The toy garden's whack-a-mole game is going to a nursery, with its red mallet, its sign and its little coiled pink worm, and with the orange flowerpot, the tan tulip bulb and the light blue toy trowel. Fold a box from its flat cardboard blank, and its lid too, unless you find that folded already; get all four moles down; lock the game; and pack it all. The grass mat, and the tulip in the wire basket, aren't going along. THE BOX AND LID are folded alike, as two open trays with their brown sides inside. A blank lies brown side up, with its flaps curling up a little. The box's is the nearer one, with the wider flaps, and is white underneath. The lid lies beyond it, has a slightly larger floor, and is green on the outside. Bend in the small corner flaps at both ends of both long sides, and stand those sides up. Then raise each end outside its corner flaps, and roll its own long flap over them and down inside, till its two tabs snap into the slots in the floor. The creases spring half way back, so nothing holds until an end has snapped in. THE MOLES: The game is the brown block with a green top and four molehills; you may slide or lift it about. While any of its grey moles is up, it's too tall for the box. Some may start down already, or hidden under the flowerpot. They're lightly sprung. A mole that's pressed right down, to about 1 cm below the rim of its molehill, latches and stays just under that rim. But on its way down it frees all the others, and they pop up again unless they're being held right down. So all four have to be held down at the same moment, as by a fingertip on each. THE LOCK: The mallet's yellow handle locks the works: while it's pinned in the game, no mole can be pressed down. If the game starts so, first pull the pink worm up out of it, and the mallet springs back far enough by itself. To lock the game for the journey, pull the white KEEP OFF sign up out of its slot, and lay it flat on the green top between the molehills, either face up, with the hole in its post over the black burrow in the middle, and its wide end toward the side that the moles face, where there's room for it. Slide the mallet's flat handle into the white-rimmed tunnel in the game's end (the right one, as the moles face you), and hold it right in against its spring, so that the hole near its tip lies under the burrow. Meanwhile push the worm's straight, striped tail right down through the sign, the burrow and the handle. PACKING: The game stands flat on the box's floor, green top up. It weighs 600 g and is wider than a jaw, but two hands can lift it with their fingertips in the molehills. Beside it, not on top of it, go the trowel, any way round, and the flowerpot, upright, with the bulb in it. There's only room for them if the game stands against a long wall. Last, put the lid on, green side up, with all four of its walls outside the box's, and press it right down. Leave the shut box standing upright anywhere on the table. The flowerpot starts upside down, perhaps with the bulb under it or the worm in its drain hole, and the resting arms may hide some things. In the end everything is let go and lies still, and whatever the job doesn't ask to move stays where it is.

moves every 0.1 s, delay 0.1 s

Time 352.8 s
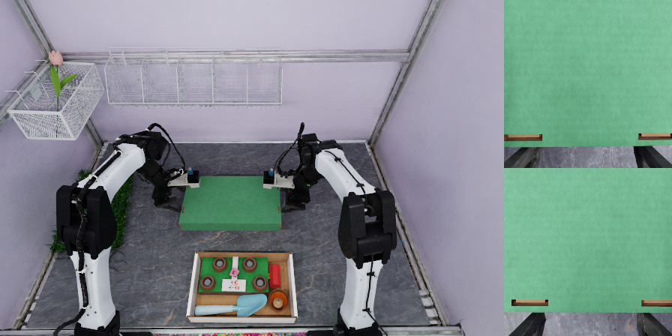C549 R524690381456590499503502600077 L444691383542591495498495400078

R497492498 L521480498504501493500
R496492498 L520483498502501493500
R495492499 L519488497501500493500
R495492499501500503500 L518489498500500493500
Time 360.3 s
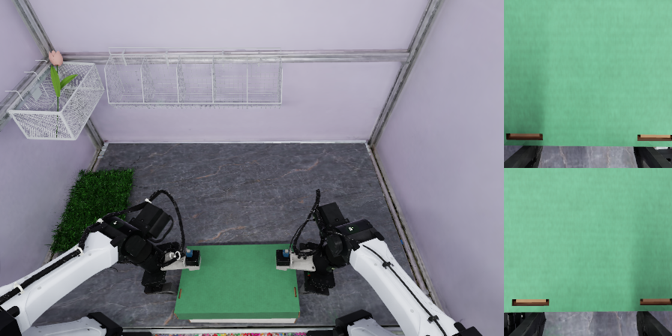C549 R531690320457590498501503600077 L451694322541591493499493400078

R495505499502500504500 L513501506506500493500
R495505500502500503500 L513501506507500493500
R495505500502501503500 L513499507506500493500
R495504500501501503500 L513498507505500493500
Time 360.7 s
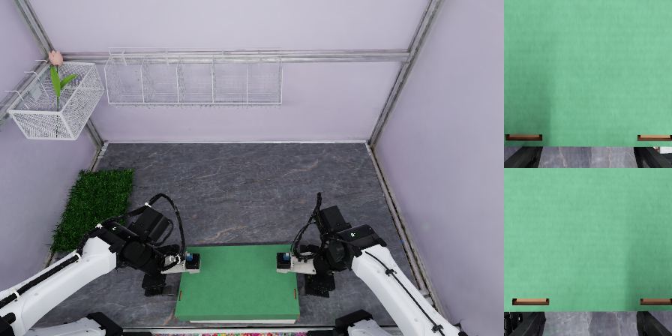C549 R531690320457590500501500600077 L451696321541591497499497400078

R495504501500501504500 L513497508504501493500
R495503501500500504500 L513496508503501492500
R495503501500500504500 L513496508503501492500
R495503501500500504500 L513496508503501492500
R495503501500500504500 L513496508503501492500
R495503501499500504500 L513496508503501492500
R498504502499500504500 L516496508503501492500
R500504502500500504500 L518496508503501492500
R501505502500500504500 L520496508503500492500
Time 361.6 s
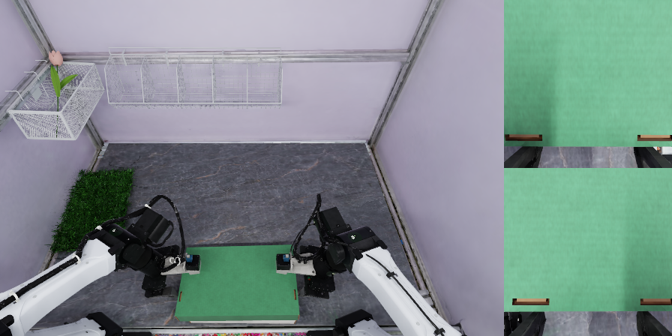C549 R531690320457590501501499600077 L451696321541591497499497400078

R502505502500500504500 L521496508503501492500
R502504502499500504500 L521496509503501493500
R502504502499500504500 L521497509503501493500
R500506502499500504500 L519496509503501493500
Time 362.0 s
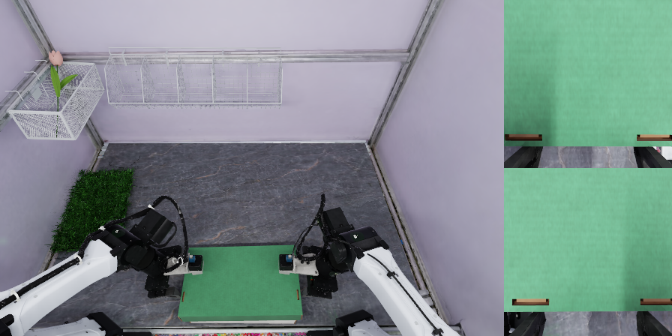C549 R533691320458591501501499600077 L453696321541591497499497400078

R497508501499500505500 L517495510504501493500
R496510501499500505500 L515495510504501493500
R496511501499500505500 L515496510504501493500
R495511501500500505500 L515496510504501493500
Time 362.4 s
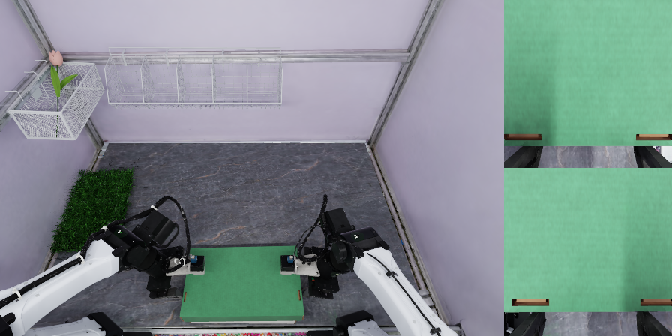C549 R534693320458591501501500600077 L454696321541591497499497400078

R495511502500500505500 L514496510503501493500
R495511502500501505500 L514496510504501493500
R495511502500501505500 L514497510504501493500
R495511502500501505500 L514498510504501493500
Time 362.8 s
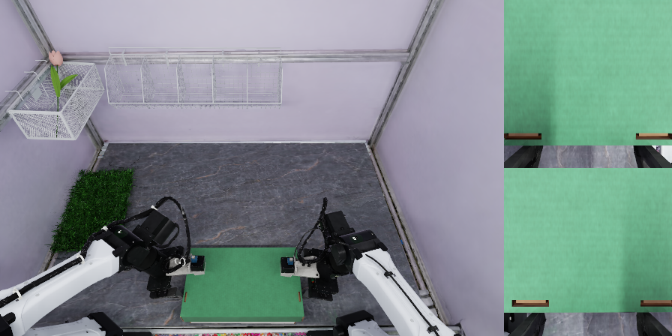C549 R534695320458591501501499600077 L454696321541591497499497400078

R494510502499501505500 L514500510504501493500
R494510503499501505500 L513501510503501493500
R494510503499501505500 L513503510503501492500
R493510503500501505500 L512503510504501493500
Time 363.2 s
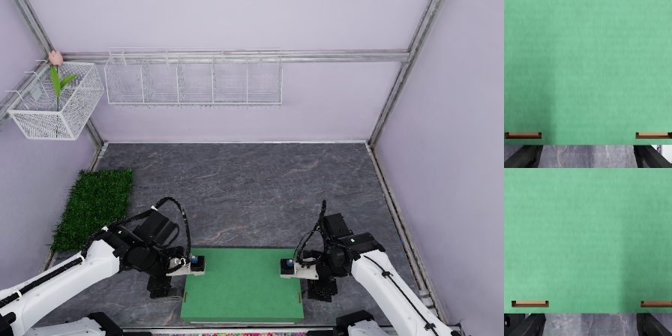C549 R534698320458591500501500600077 L454697321541591497499497400078

R493510503500501505500 L512503510504501492500
R493507503500501505500 L512501511504501492500
R493505503500501505500 L512500510503501493500
R493503502500501505500 L513498510503501493500
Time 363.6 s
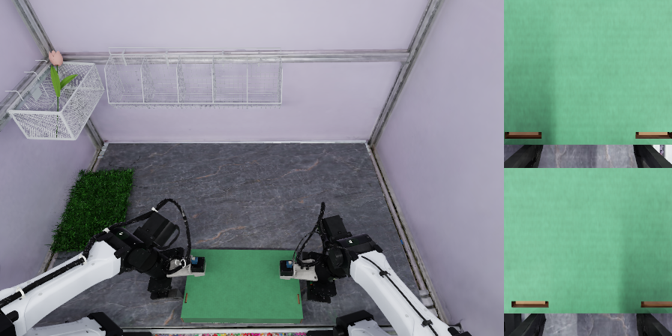C549 R534700320458591500501500600077 L454698321541591497499497400078

R494503502500501505500 L513498510503501493500
R494502502500501505500 L513497510504501492500
R494502503500501505500 L513497510504501492500
R494502503500501505500 L513497510504501492500
R494502502500501505500 L513497511504501492500
R494504502500501505500 L512499511504501492500
R494506503500501505500 L512501511504501492500
R494508503500501505500 L511503511504501492500
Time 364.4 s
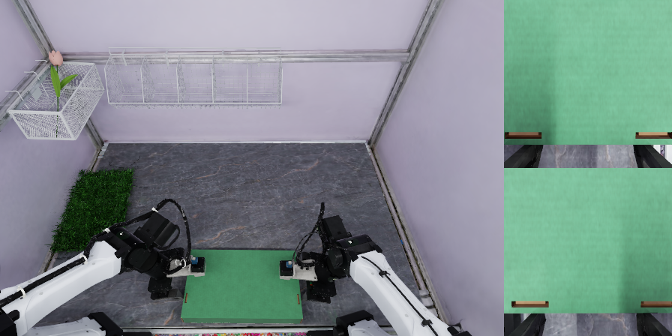C549 R534700320458591501501500600077 L454699321541591497499497400078

R494509502500501505500 L511504510503501493500
R495509502500501505500 L511504510503501493500
R495509502500501505500 L510505510503501493500
R499506501499501505500 L504503508503501493500
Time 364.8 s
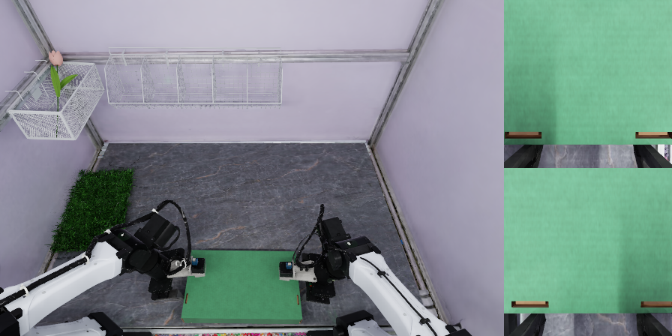C549 R534702320458591501501500600077 L454701321541591497499497400078

R503503500499500505500 L499501506502501493500
R506500498499500505500 L494499504502502493500
R510500496498500503500 L488499502502502495500
R508493494 L489492501502502498500
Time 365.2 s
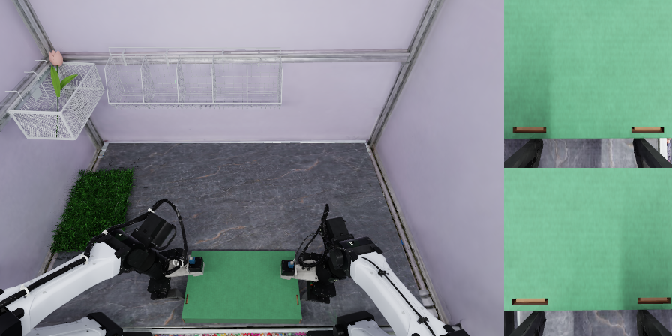C549 R534702321453588502502499600077 L453700322548588498499498400078

R507485494 L492486499
R505478495498499498500 L495480498
R505475495498499497500 L497474502
R498487492497500497500 L505482502
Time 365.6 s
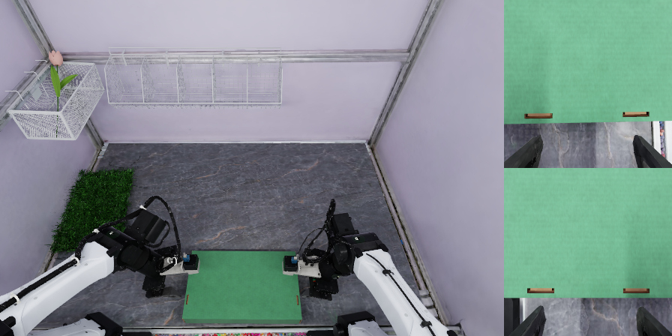C549 R533694322451587503502498600077 L453694322549587498498499400078

R491497491496500496500 L512493500
R485506491495501496500 L518501499
R485507497496503495500 L520504504500497503500
R493508503499505495500 L513503511502495503500
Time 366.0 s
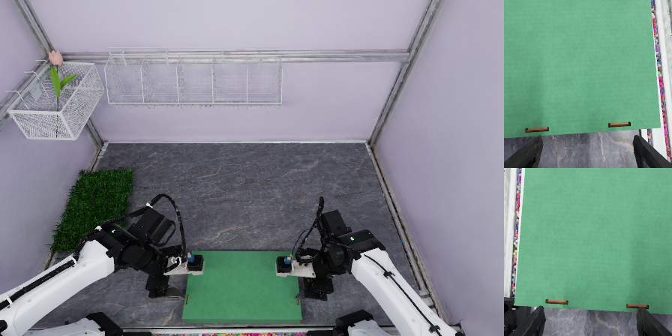C549 R526692318450586497496501600077 L458692318549587493493495400078

R501513507500506494500 L507507516504494502500
R507518509501507494500 L502511516505495502500
R509523507501505494500 L500515515504496502500
R510525504500504493500 L498519512503497503500
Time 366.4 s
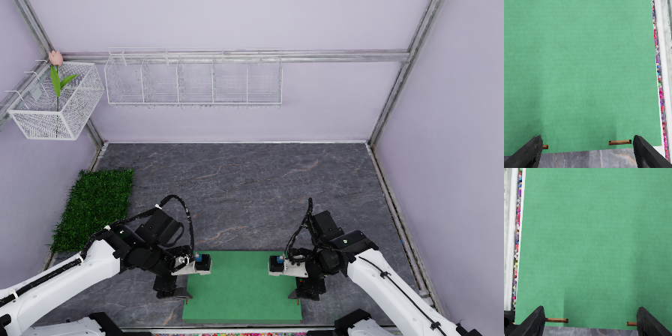C549 R524693319449586498499502600077 L461692320550586495495497400078

R510524504500503493500 L497520509503497504500
R509522505501503493500 L497519509503497504500
R509522504501502493500 L497518509503497504500
R510522504501502493500 L497518510503497504500
